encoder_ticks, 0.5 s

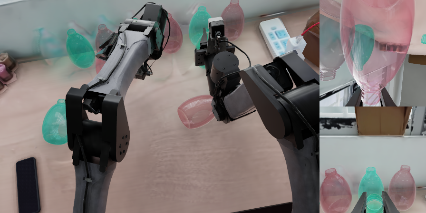R joints 13 128 59 77 17 -3, 555 -150 135, 99 -8 10, -9 -100 1, 24. L joints -24 146 135 -61 -64 103, 553 156 133, 49 77 -41, -86 50 -10, 24. Camera -8 13 706, 52 1 -85, -15 -98 -11
2198,3510,2720,2920,2247,2014,24,1779,3705,3582,1353,1321,3225,24

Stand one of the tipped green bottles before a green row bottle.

2196,3505,2718,2911,2246,2015,62,1779,3705,3583,1353,1322,3225,62
